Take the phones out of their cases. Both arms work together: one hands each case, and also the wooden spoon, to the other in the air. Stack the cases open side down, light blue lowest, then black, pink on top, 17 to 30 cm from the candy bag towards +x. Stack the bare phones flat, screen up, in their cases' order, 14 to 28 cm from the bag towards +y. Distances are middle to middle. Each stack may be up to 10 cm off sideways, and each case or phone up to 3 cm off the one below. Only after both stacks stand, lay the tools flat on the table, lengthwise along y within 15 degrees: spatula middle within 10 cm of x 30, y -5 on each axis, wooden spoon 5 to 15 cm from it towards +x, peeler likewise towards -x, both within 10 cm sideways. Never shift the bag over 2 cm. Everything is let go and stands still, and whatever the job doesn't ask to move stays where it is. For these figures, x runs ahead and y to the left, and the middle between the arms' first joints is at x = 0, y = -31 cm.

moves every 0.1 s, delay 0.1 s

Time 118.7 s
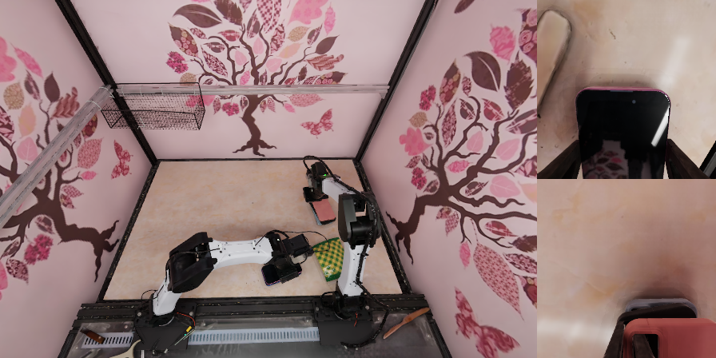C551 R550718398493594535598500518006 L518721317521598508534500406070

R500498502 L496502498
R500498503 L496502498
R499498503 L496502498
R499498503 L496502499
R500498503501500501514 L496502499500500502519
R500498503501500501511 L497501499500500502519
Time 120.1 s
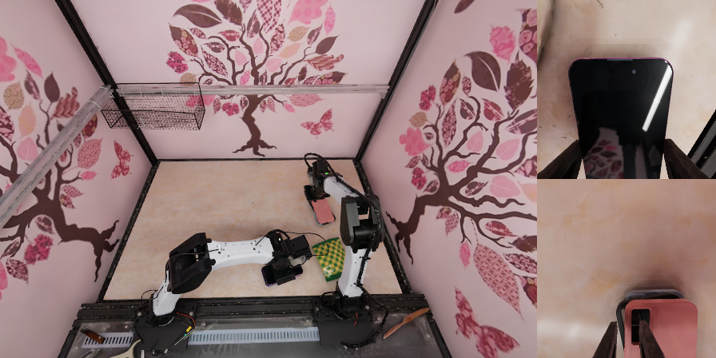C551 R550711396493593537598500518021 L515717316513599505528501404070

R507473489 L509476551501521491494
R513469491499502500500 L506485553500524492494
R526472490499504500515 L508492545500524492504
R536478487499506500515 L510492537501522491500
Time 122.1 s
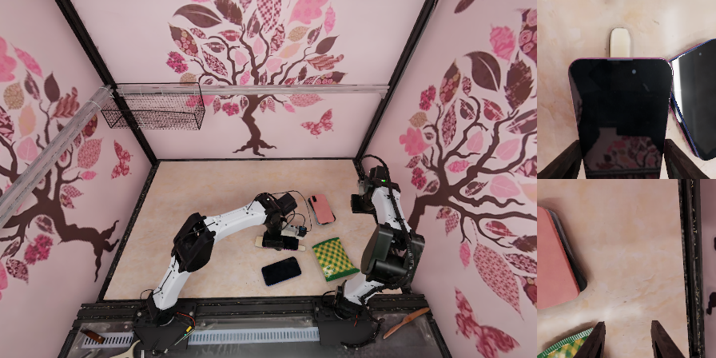C551 R593695367508595529599495489039 L512712341523597495484499401070

R524508462496507501500
R519506469497506501500 L499502499
R516506469497506501500 L499502499
R515508466496506501500 L499502499
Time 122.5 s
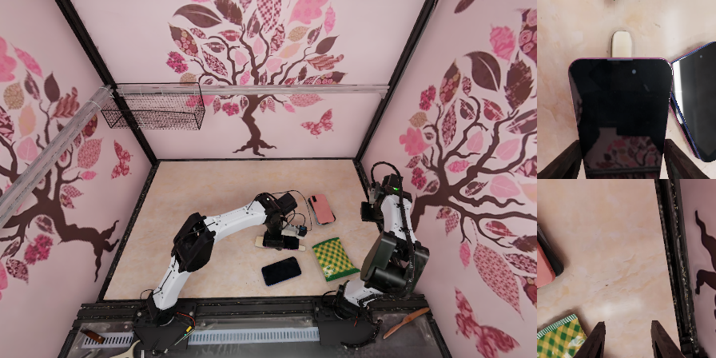C551 R601695357511596526598494482039 L513712341524597496484499401070

R517510459495508501500 L498501499
R513508467496506501500 L498502499
R510508467496505502500 L499501499
R509510463496506502500 L499502499
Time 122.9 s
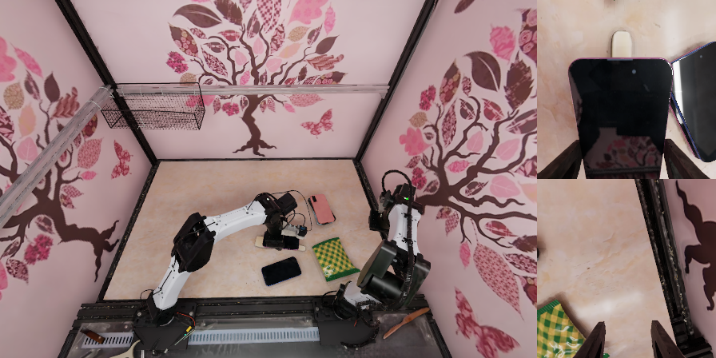C551 R606695346513596523596493474039 L513712341524597496484499401070

R510512455495508502500 L498501499
R506510464496506502500 L499501499
R504510465496506502500 L499502499
R504511463496507503500
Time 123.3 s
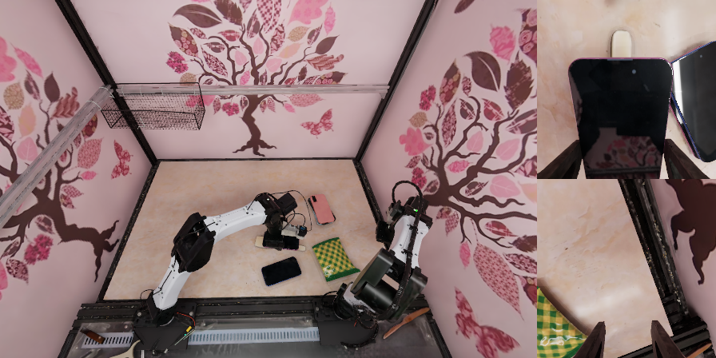C551 R610696334515597519594492466039 L512712341523597495484499401070

R504514455495509504500
R502512464496507504500
R500512465496507504500
R499513463495508504500
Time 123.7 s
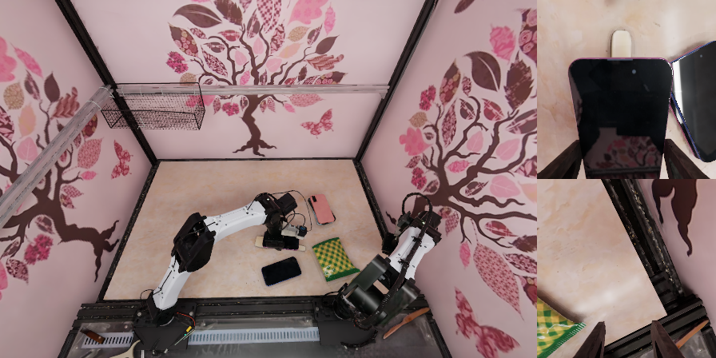C551 R612697322516598515590491457039 L512712341523597495484499401070

R499514455495510505500
R498512464496507505500
R496512464496508505500
R494513463496509506500
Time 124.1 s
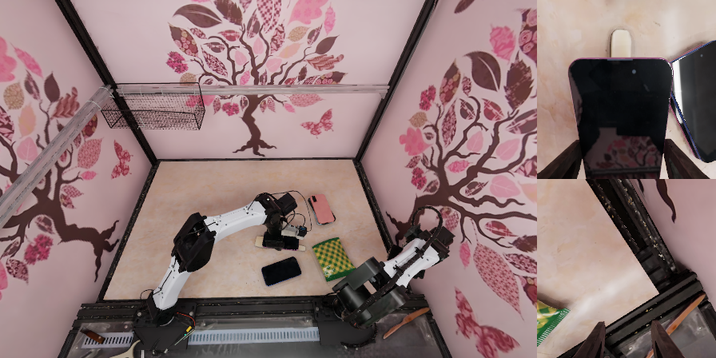C551 R614699310517598510584491447039 L512713341523597495484499401070

R493515456496512507500
R493513465496509506500
R490512466497509507500
R488512464497510507500
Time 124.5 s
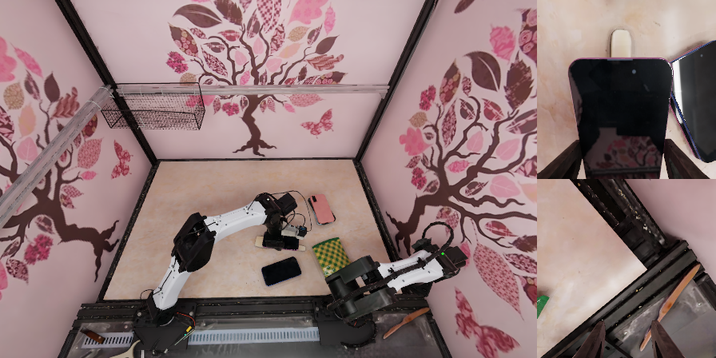C551 R613701296515599504576492435039 L512713341523597495484499401070

R486513456497513508500
R487511469498509508500
R484511470499509508500
R482511468499510509500
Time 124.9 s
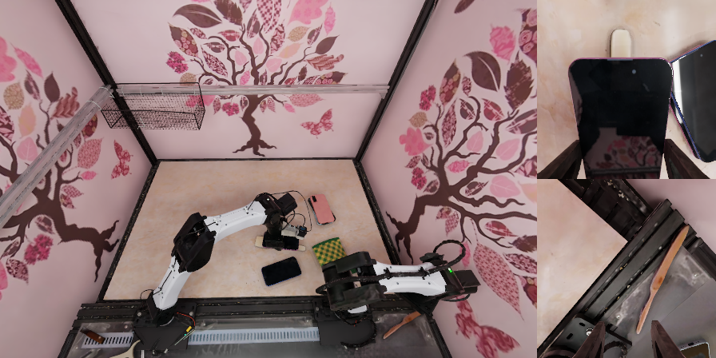C551 R612702286512599501568492427039 L512713341523597495484499401070

R479512463500513509500
R475513466501513510500
R474514472501511510500
R475513478502509509500
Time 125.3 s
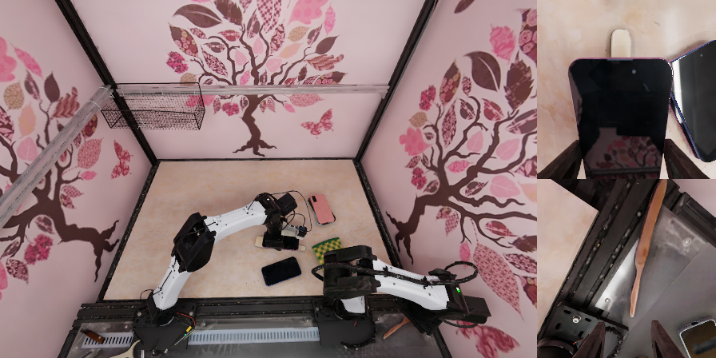C551 R607703273508600498553494416039 L512713341523597495484499401070

R478512483502507508500
R482511489502505507500
R485514495502503506500
R486516498503502506500
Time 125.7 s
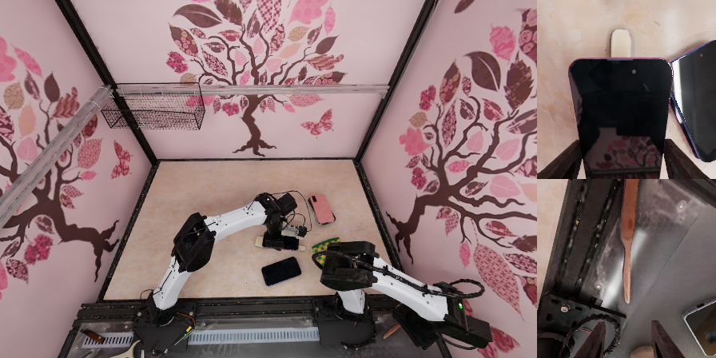C551 R603705268505600498547496412039 L512713341523597495484499401070

R487516499503502505500
R490515498502502504500
R492514499502502503500
R493514498502502503500
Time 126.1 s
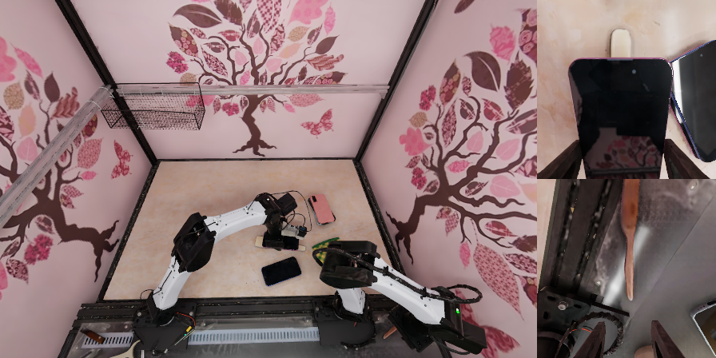C551 R601708267502600498545498411039 L512713341523597495484499401070

R493514498502502503500
R494512499502502503500
R495510501502501503500
R496508501502501503500
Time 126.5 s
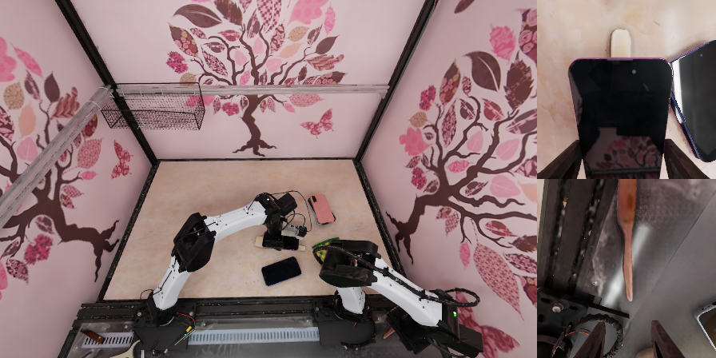C551 R600709266502600498544497410039 L512713341523597495484499401070

R495508502502501503500
R495508502502500503500
R495508502502500504500
R496507502502500503500
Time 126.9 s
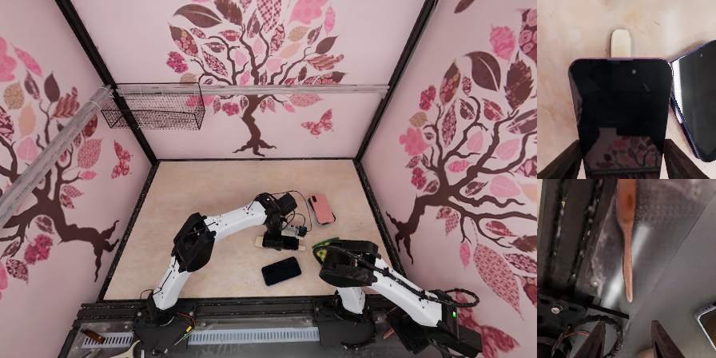C551 R599710266501600499544498410039 L512713341523597495484499401070

R498504501
R498502501
hold
hold
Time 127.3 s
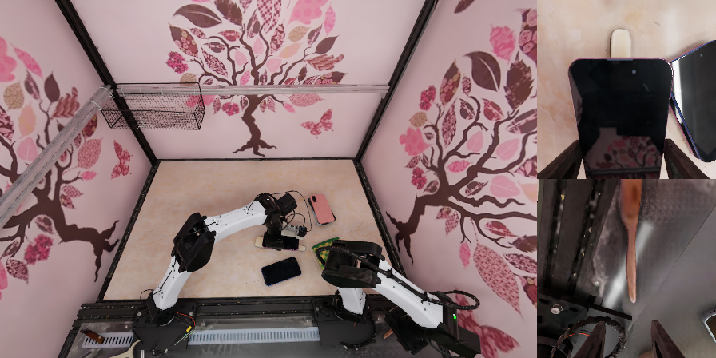C551 R599711267499600500544500410039 L512713341523597495484499401070

hold
L500499493500496501490
L500498486500493502490
L500495473500486504490
L503488463501481503490
L506479458502477502490
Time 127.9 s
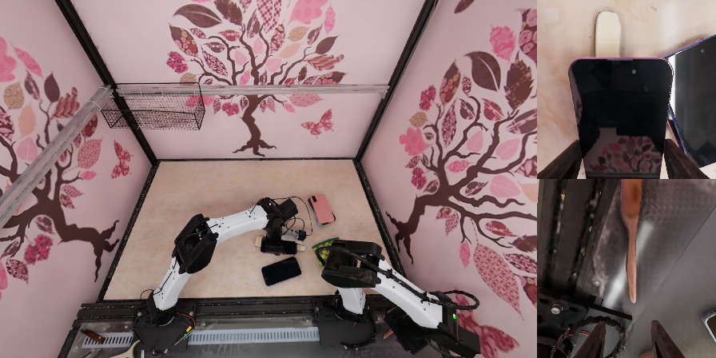C551 R599711267500600500544500410039 L510718333515599493494494400070

L507471459504474501490
L507470476505478498490
L503476477504477499490
L500482477503477501490
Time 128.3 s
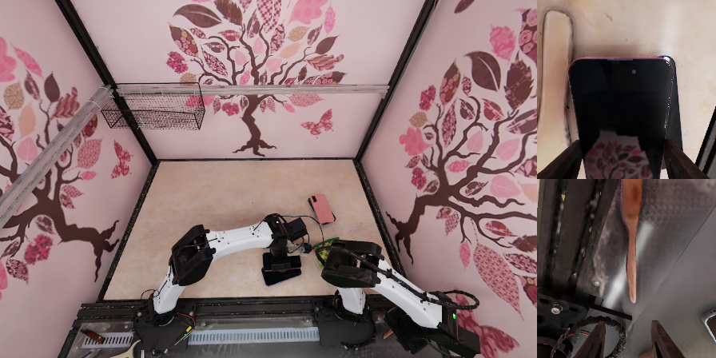C551 R599711267500600500544500410039 L513714320512599498512496401070

L499485482503481501490
L501491486503486499490
L500496491503489498490
L500495497503492498490
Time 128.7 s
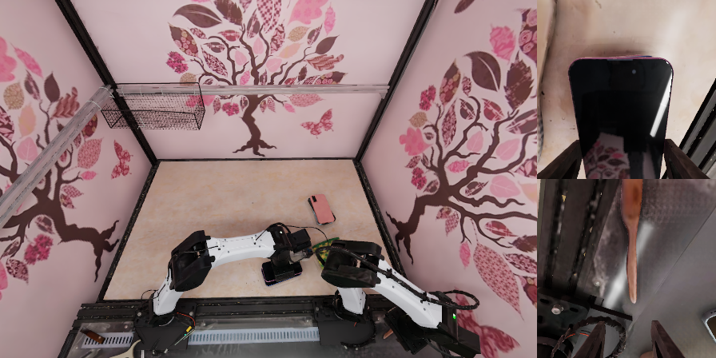C551 R599711267500600500544500410039 L512717314507600499527497404070

L503494501504495496490
L506494504504497495490
L505494503503499495490
L505493502503499496490
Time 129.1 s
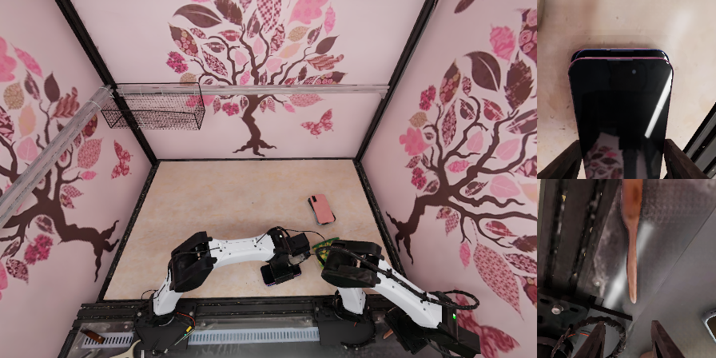C551 R599711267500600500544500410039 L511720314507600500532498405070

L506494502503500496490
L504494502503500496490
L503496501502500497490
L502498501502500498490
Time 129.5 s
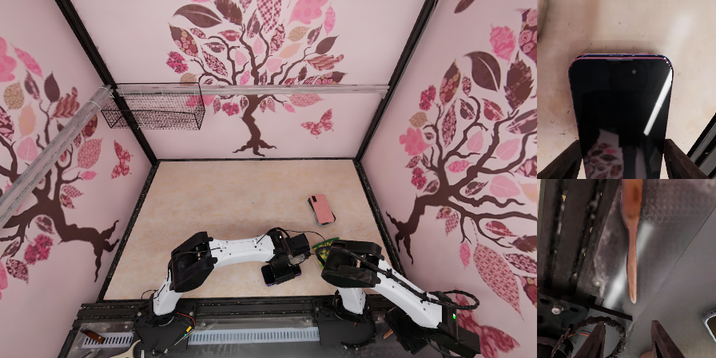C551 R599711267500600500544500410039 L513720315509600502532499405070

L501499500
L500500499
L499500499
L498501499
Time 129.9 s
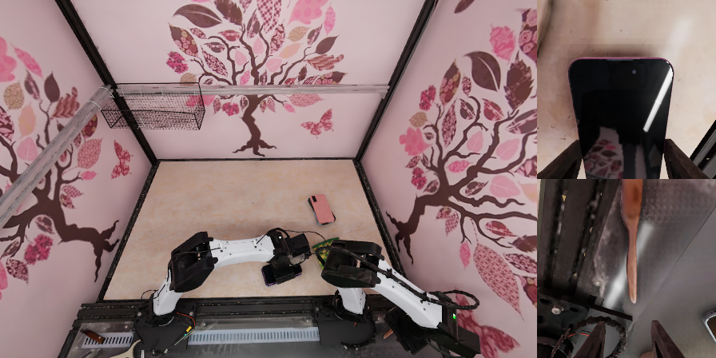C551 R599711267500600500544500410039 L514721315511599503532499405070

L497501498
L497500498
L496500497
L496500497
L496500498
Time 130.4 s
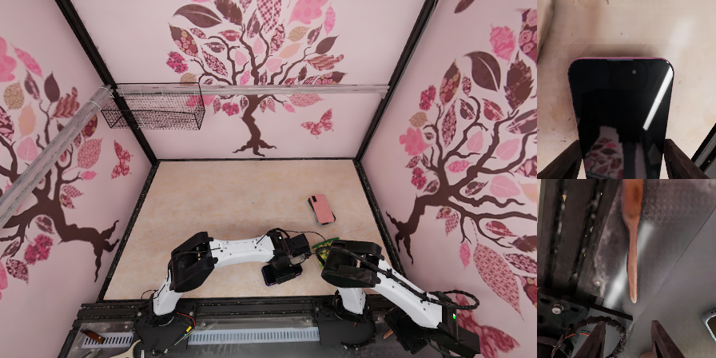C551 R599711267500600500544500410039 L514721315511599503532500405070

L496500498
L497500498
L497500498
L498500499
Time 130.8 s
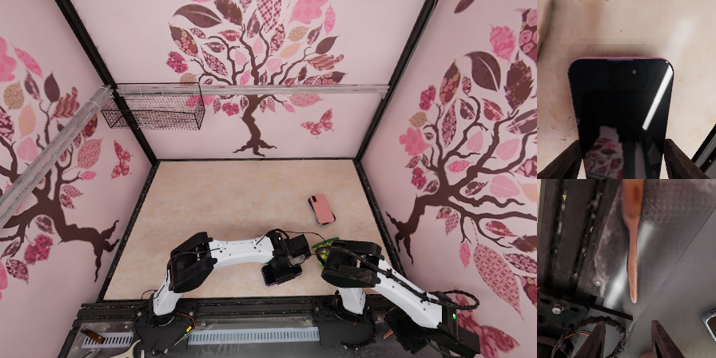C551 R599711267500600500544500410039 L513721315511599504532500405070

L498500499
L499500499499500500521
L499499499499500500521
L502495500500500499516
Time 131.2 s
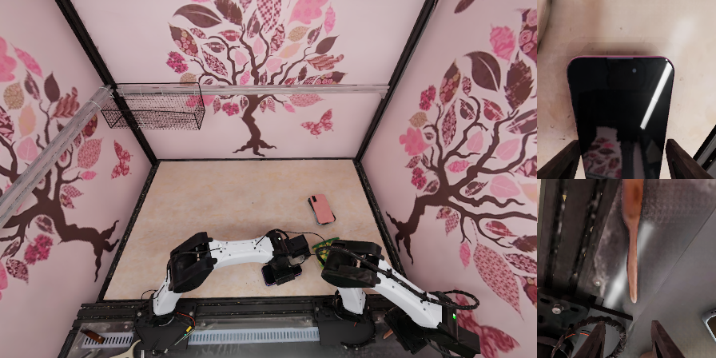C551 R599711267500600500544500410039 L512722314509600503532500405089

L509488502501500496500
L512479504502500494500
L515471505502500493500
L514462505502500494500
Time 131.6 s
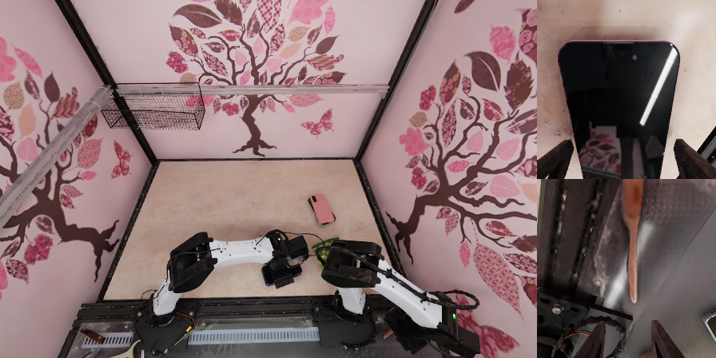C551 R599711267500600500544500410039 L511722314507600502532500405089

L513455504502500494500
L509455512502503495500
L503459520501506496500
L502471532501513495500
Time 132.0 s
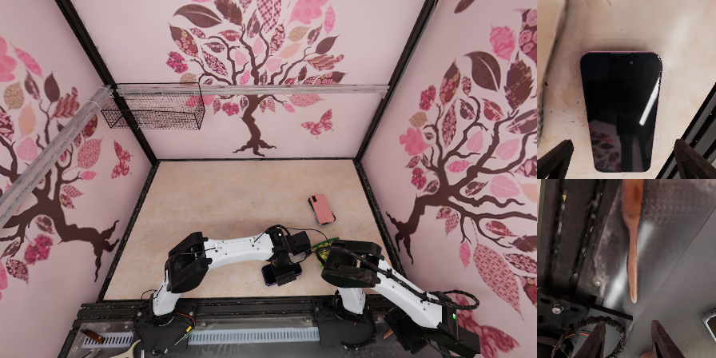C551 R599711267500600500544500410039 L513712315509600502531499405089

L502482542501519493500
L503491547502524491500
L507496543502526491500
L511498531502523491500
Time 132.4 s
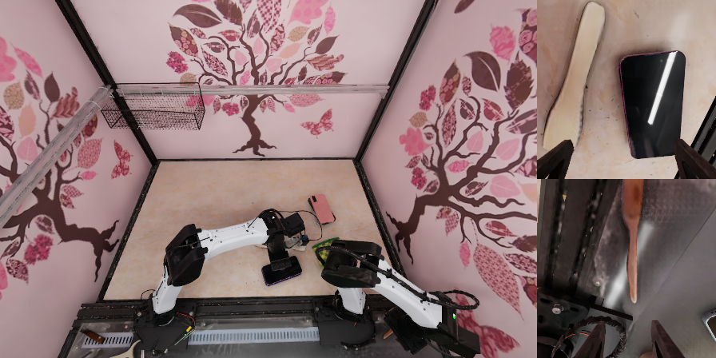C551 R599711267500600500544500410039 L509709328513599500517498401089

L514501526502522492500
L513503524502519493500
L514502525502517492500
L513501525502515493500
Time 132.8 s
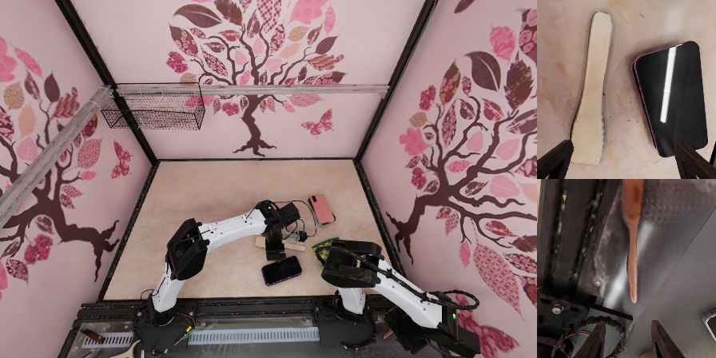C551 R599711267500600500544500410039 L509710333516599497500497400089

L512499521502512493500
L513500517502510493474
L512502514501509494474
L512504515501508494485
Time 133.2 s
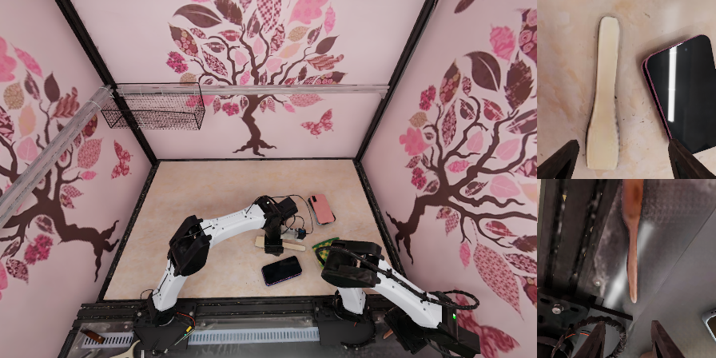C551 R599711267500600500544500410039 L509710336518598495492497400065

L512506517502507495500
L511505517502507494500
L512502515502505494500
L512499513502504494500
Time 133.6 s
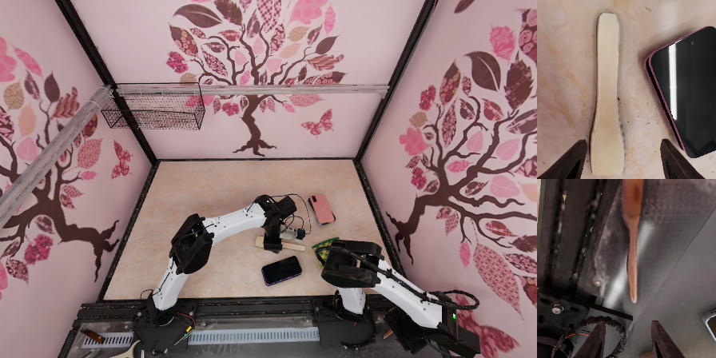C551 R599711267500600500544500410039 L509713338519598494487496401064

L512499511502503495500
L512499510502503495500
L512499510502502495500
L512499510502502495500
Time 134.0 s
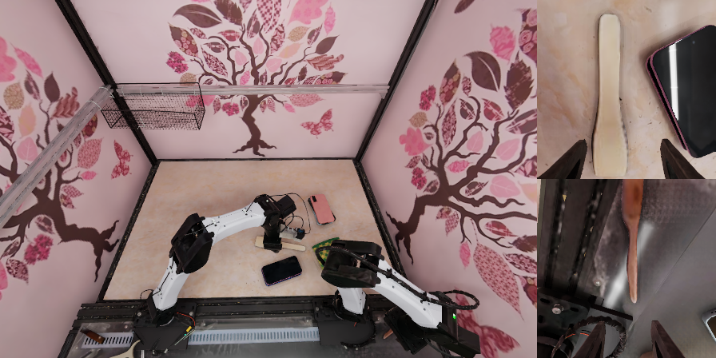C551 R599711267500600500544500410039 L510713339520598494486497401064

L510499509502502496500
L506499507501501497500
L503499504
hold
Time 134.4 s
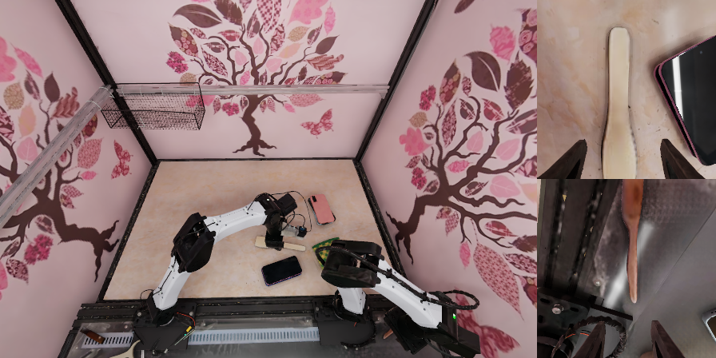C551 R599711267500600500544500410039 L512713341523597495485499401064

hold
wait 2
R502509499500501500500 L503509500
R503519498500502500500 L505517500
R505523496 L507522500
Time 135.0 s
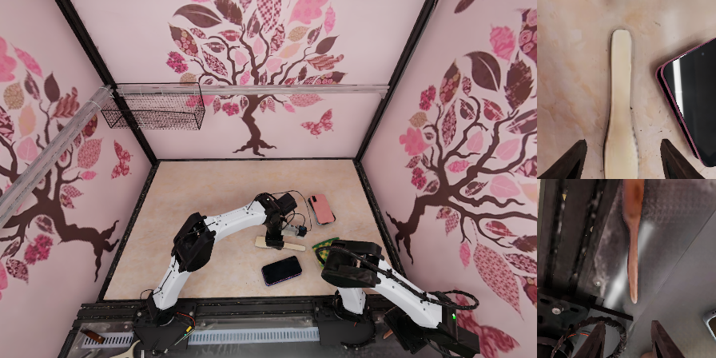C551 R598713267499600500544501410039 L513714342523597495485499401064

R508522494499503499500 L507523500
R511518493498503497500 L505521499
R511516494498503496500 L504520498
R509515495498502497500 L503518496
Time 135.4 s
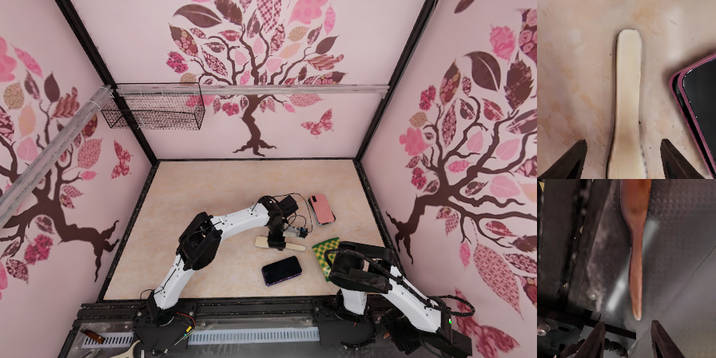C551 R598720267497600501542502409039 L515720343524597496485499401064

R508514495498502497500 L502519494
R507512496498502497500 L500519493
R506512496498501497500 L499520491498500502500
R506509496 L498520492498499503500
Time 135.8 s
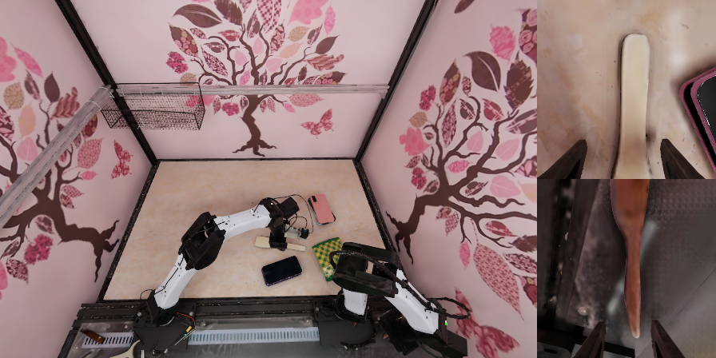C551 R599724266498600501542502409039 L516723344525597496484500401064

R506507497 L497519492498499503500
R506505497 L496517492498499502500
R505505497 L496516492
R504505498 L495515492498499502500
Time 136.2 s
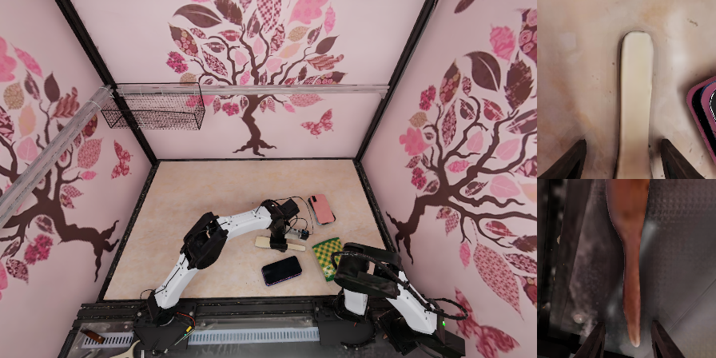C551 R599725266498600501542501409039 L517725344526597496484500401064

R504505498 L494515492499499503500
R504505498499501499461 L494514492499499504460
R504505498499501499461 L493514492499499504460
R501505500500501500483 L492514492499499504472
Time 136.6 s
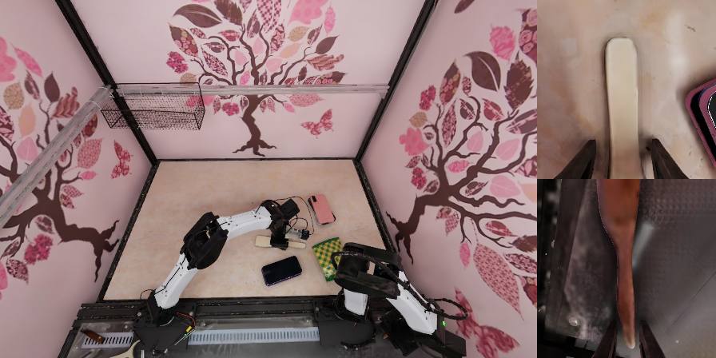C551 R600725265500600499542499409011 L518725344527596496484500401039

R500504501501501501490 L491514492498499505481
R499504501501501501490 L491514492498499505481
R499504501501501501490 L491514492498499505481
R500500500 L491507492498499505490
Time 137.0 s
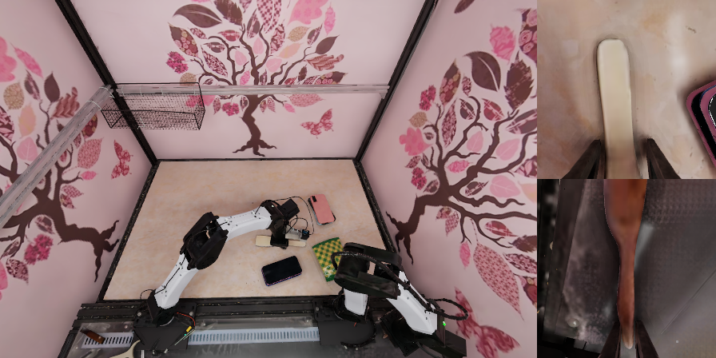C551 R600725265500600500542500409011 L518725344527596496484501401039

R500497500 L491501492498499505490
R500488500 L491492492498499505490
R500480501 L492483492499499505490
R500469500 L493472493499499504490
R503462499 L496462495500499503490
R502471500 L498466498
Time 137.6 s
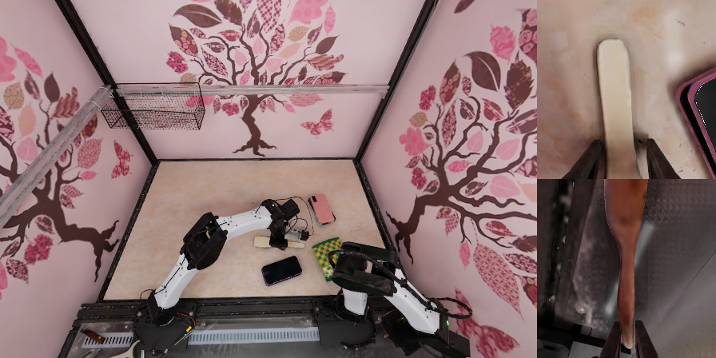C551 R600719265500600500542500409011 L516722342523597493484497401039

R500482501 L499472500
R500491501 L497480499
R502493501 L497482499
R504493500 L499481500503499499490
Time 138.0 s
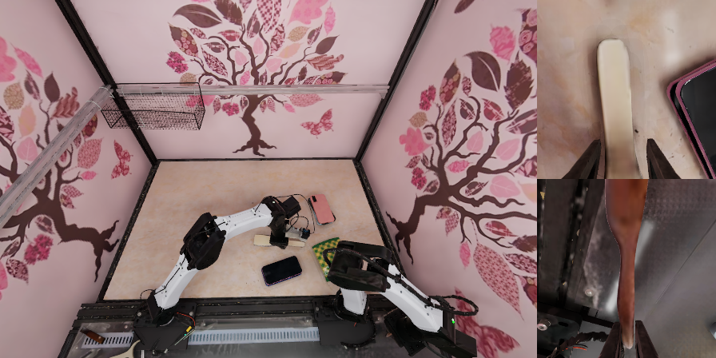C551 R599716266498600500542501409011 L516720342522597492484496401039

R504493499 L500481501503499499490
R504494499 L501482502503499498490
R503496500 L502483502503499498490
R502498500 L502486502502499498490
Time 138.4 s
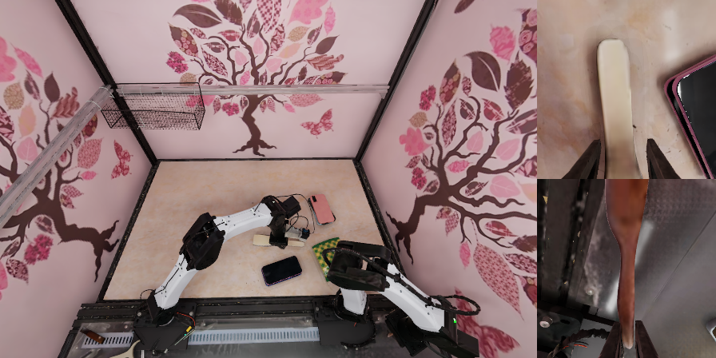C551 R600715266499600500541501409011 L516717342522597494484497401039

L502493501
hold
L499504499
L499504499
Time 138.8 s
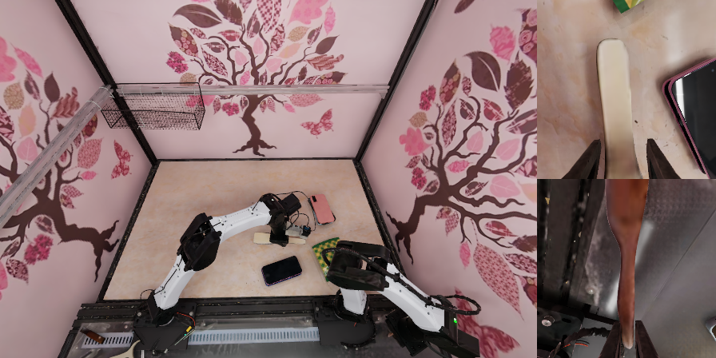C551 R600714266499600500541501409011 L516714342524597495485499401039

L499504499
L499504500
L499504499
L500504499
L499504500
L500504499
L499504500
L499504500
L500504500
L500503500
L500503499
L500503500
R501496500500495500490 L495493504
R502492501500491500490 L489483508
R503489502500486500490 L478481516500499501490
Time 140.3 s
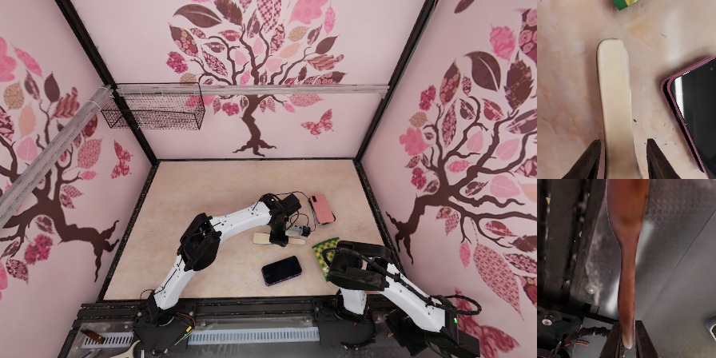C551 R600714266499600500542501409011 L516714342523597495485498401039

R502487503500483500490 L469480524
R502487505500481500490 L462480528501498499490
R500491505501484500490 L470479520
R499491507501484501490 L469480515
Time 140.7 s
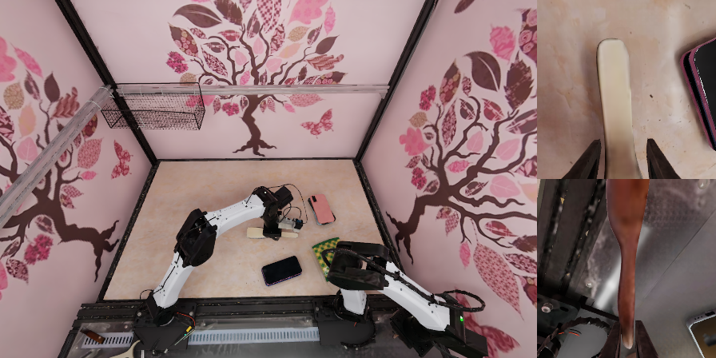C551 R603710265501600499555498416011 L506712351521598495490497401039

R498491509501483502490 L467482514502502498490
R498490510501481502490 L461486514501502499490
R496493509501485503490 L469487513
R496494511501484504490 L468486514501501498490
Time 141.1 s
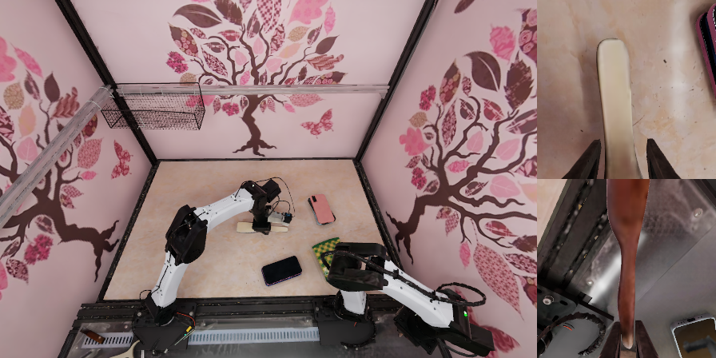C551 R605707266503600498566497425011 L495711355520598496491498400039

R498495514501483504490 L466487511501501498490
R500494517501481504490 L460487510
R498497513501486504490 L468486508501501497490
R498498516501486504490 L468486508501501497490
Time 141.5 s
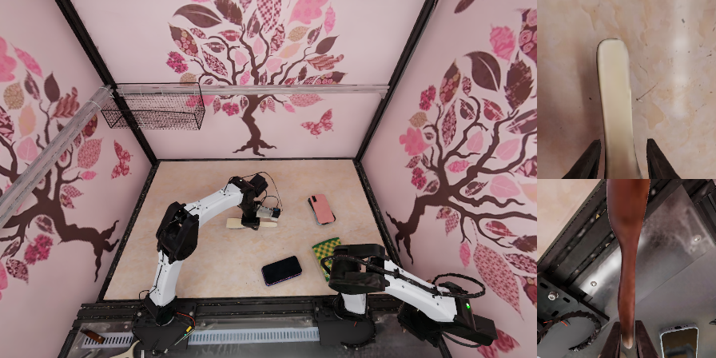C551 R608704270503600499577497437011 L484710360519598496493498400039

R500499519501485504490 L466487505501501497490
R503499524501482505490 L461489504501501497490
R501500518501486504490 L469488504501501496490
R500500519500487504490 L468488504502501496490
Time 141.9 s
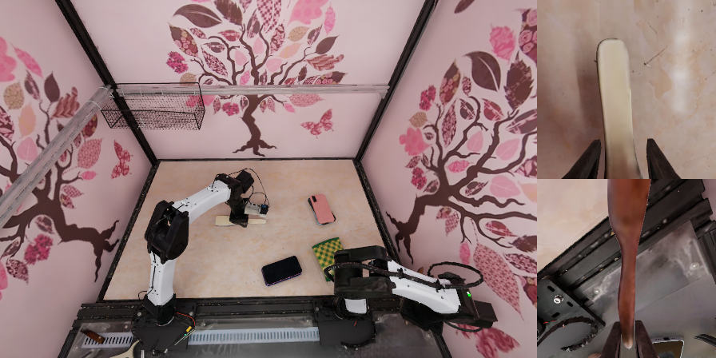C551 R611704277503600500586498449011 L472709362519598496496497400039

R500500521500486504490 L467489502502502496490
R503499527500483503490 L460491499501502496490
R500500519499488503490 L470490500501501496490
R498501520499489503490 L469491499501501496490
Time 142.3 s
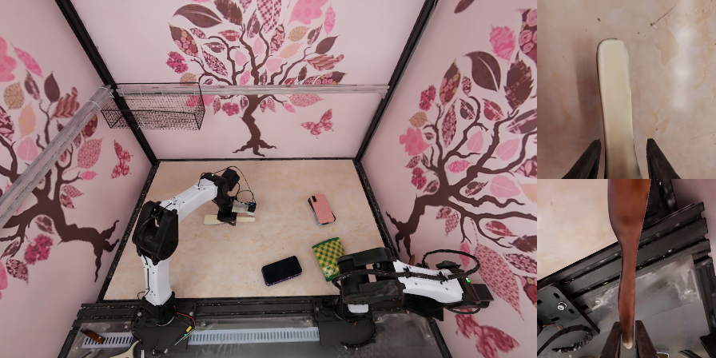C551 R613703284502600500593498464011 L460709363519598497498497400039

R498500522499488503490 L468492496501502496490
R500500527499485503490 L461493492500502497490
R499500519499489502490 L469492494501501497490
R497501521499489502490 L469492492502501497490
